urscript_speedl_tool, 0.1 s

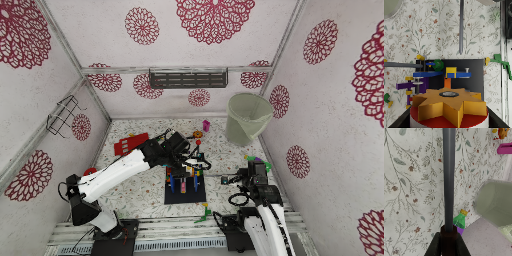R 241 721 313, -7 79 60, -2 -61 79, 16. L -14 639 317, 48 86 17, 5 16 -99, 72. Camera 884, 0 76 65, 100 0 0

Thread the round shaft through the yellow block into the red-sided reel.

speedl(in_tool([0.011, 0.009, 0.018, -0.11, 0.03, -0.05]), a=5) # right
rq_move(255) # right
speedl(in_tool([0.000, 0.000, 0.000, 0.00, 0.00, 0.00]), a=5) # left
rq_move(173) # left
